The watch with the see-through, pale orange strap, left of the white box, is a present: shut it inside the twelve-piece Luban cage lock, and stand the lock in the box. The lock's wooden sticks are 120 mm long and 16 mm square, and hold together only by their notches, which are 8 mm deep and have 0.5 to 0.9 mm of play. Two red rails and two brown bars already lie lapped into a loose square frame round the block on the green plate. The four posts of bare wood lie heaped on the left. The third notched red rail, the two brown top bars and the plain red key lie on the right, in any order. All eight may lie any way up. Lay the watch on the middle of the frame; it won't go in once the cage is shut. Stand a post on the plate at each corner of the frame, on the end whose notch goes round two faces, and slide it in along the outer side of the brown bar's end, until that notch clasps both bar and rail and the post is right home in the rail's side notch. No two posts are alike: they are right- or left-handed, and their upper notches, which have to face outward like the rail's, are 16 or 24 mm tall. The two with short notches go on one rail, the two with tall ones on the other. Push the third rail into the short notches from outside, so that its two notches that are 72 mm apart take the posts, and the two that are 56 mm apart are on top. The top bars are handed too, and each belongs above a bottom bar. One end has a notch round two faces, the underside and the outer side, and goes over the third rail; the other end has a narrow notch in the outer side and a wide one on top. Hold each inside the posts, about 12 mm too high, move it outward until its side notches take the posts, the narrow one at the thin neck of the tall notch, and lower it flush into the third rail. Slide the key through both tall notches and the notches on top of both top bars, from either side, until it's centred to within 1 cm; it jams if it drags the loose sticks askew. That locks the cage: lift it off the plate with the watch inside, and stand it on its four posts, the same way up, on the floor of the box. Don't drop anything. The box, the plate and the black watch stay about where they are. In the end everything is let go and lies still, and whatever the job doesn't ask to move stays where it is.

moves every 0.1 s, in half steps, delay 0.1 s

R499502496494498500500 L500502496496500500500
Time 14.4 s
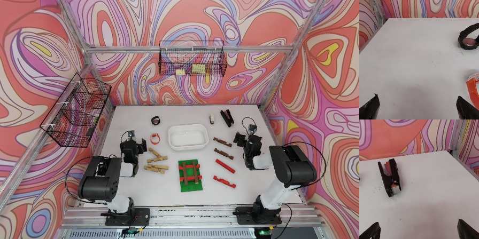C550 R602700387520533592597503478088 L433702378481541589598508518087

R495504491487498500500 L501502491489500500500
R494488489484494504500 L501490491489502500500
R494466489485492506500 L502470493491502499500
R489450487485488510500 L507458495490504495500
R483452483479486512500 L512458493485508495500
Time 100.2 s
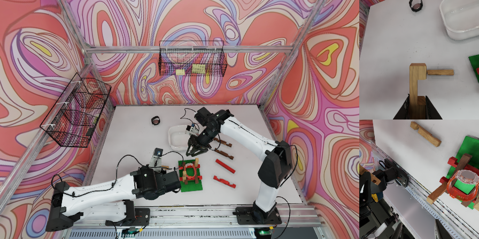C550 R512672336441573467572567520034 L471672326486564576595531492016

R500468496455530500500 L577470533532534518490
R502468495457528499500 L583486528533530520490
R504468494457528499500 L585500526534526522490
R499466498464524501500 L582510518529522521490
R496468501471518502500 L573508513526518518490
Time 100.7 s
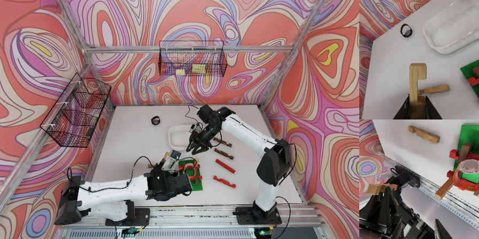C550 R512669339436568465574566493034 L484673331491550586584550480016

R495470504478514504500 L563502508521514511490
R494472502482510504500 L551500504517510506490
R497476497484508504500 L535494502513508501490
R493482488486504503500 L532490501513506500490
R491488482486500503500 L530486500511506496490
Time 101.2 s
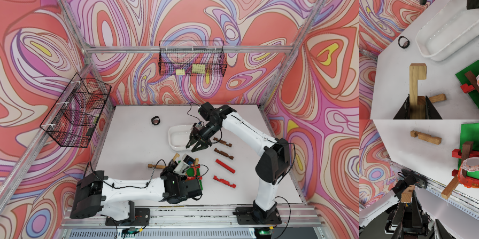C550 R512667341433566466574565482034 L493677332492542590576562478016

R490490478489498504500 L531488497510506498490
R491494476489498504500 L533486496509506496490
R488496473489498504500 L533484496509506495490
R488498468486496503500 L535482497509506495490
R488492468489496504500 L531480497508506493490
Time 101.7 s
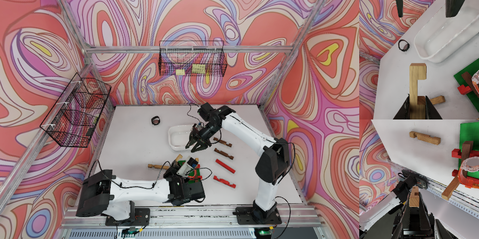C550 R511669341433566466574564480034 L496679332492539592572566478016

R492488473489496504500 L527480498507504491490
R495488474491496504500 L521480499507504491490
R495486476491496504500 L518478497505504490490
R495486476491496504500 L518480497505504490490
R495486476491496504500 L518480497505502490490
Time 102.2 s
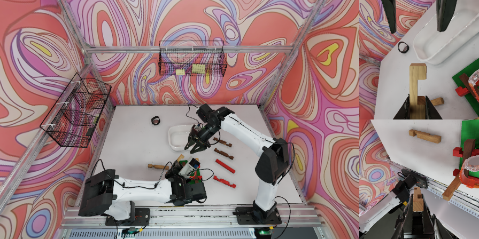C550 R510669340433566465574564480034 L498679332493538592571567478016

R496486478491496504500 L515480499505502490490
R497486480491498504500 L508486499504500492490
R499488485493498503500 L502494499
R501492491 L499496498
R502494495 L500496500
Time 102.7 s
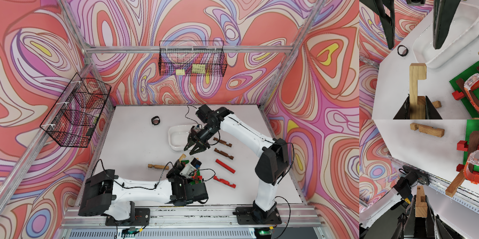C550 R509668338433564462573565479034 L500677332495537593573565478016

R502496499
R501496502
R499496503
R499496503
R499496503
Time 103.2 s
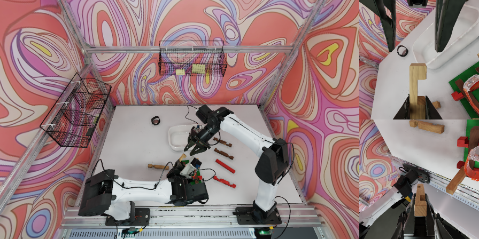C550 R509667337433563461573564478034 L500676332495537593573564479016

hold
hold
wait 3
R497504497
R492506495504502499500
R488510492
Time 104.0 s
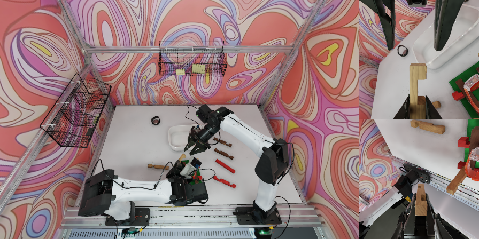C550 R509667337433563461573565479034 L500676332495537593573564479016

R489514487
R492516490
R493516492
R492516495
R491516493
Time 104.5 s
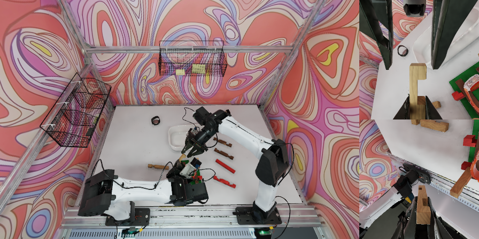C550 R506669335433563461573565479034 L500676332495537593573564479016

R494512496
R496512495
R498512494
R500514494
R500512494501502497500
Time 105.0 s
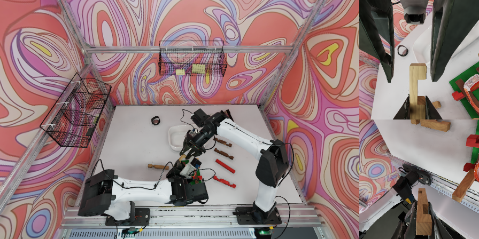C550 R504671334433563461573565479034 L500676332495537593573564479016

R500510496
R501508497
R503508497
R503508497
R506508498
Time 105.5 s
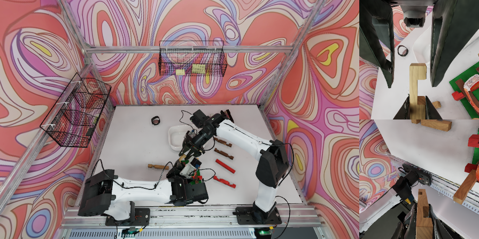C550 R503671333433563461573566480034 L500676332495537593573564479016

R506508498
R506506498
hold
hold
hold
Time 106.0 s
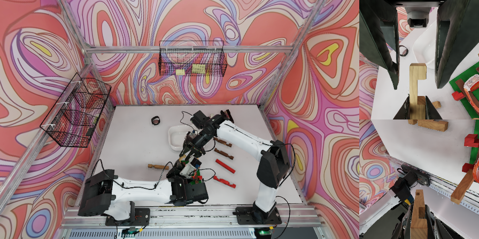C550 R504672333433564462573565479034 L500676332495537593573564479016

hold
hold
hold
R500500500497500499467
R500500500497500499467
R500500500497500499486
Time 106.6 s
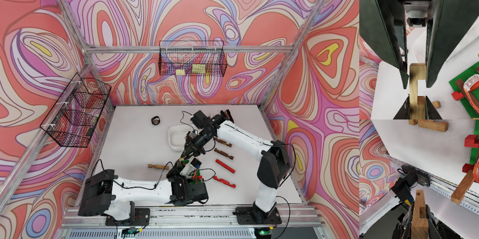C550 R504672333433564462573565479015 L500676332495537593573564479016

R500500500499500498486
R498500501500500500486
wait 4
L500500500500500500519
L500500500500500500519
L500500500500500500516
hold
hold
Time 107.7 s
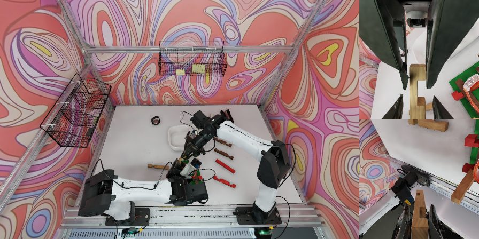C550 R504672333433564462573565479016 L500676332495537593574564479033

hold
L492496496
L485494493501498502500
R501506504507494497490 L485490482
R500510506516490496490 L488488473
R496510508525484497490 L493484460500500500500
R496512506528480496490 L491486454500500500500
R494510507532476494490 L465494468495492491500
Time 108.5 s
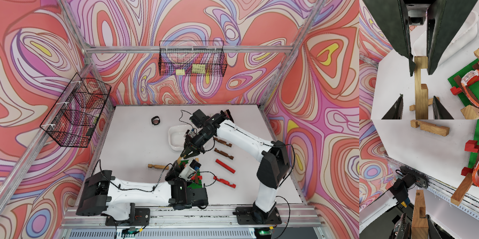C550 R503672334435567464574565487016 L499672327497537593575562477033

R495508508533476496490 L436500483491484482500
R495508510535474496490 L420506498484476474500
R498508511534474494490 L415512500478472470500
R499508513534472494490 L420526502472468472500
R500508513533472492490 L425536500470468473500
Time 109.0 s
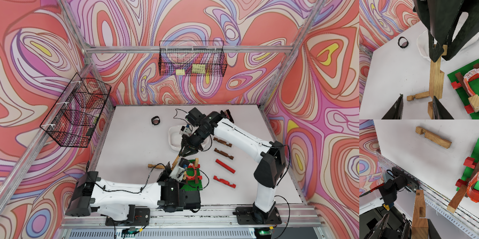C550 R502670335440575470576565511016 L490668324496543590587545482033

R501508515531470492490 L429544499469470473500
R501508515531470492490 L430546496467470474500
R502510516531470492490 L437548496464470473500
R504510516531468491490 L442550494464472473500
R504510518531468491490 L447552494465474475500
